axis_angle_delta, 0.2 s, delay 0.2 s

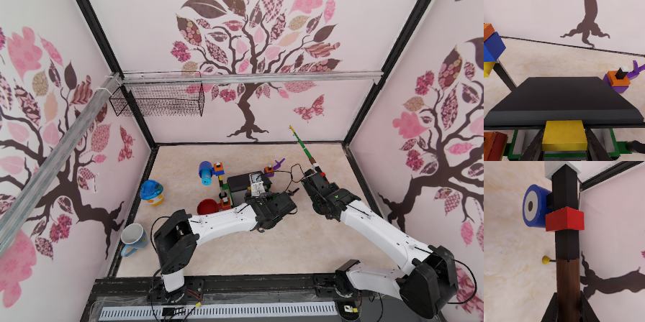R 287 -294 196, 61 -54 -58, 14 -65 74, 20. L 302 8 192, 88 18 -45, 20 -98 1, 36. Camera -125 60 888, 64 -1 -77, -3 -100 -1

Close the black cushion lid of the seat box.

right gripper: 0.0
left position: -2.2 -0.7 -4.8; rotation: -0.04 -0.86 0.52 2.1; gripper: 3.3
